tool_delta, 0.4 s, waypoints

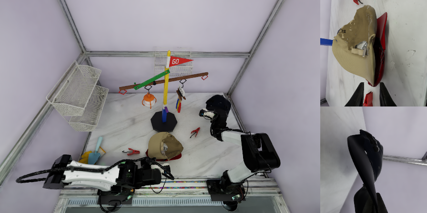R 408 738 569, 37 30 88, 9 -95 28, 4. L -23 765 237, 37 67 64, 12 65 -75, 24. Camera 885, 1 77 64, 100 -1 0

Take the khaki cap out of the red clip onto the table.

R500500500500500500496 L500500517504502497501
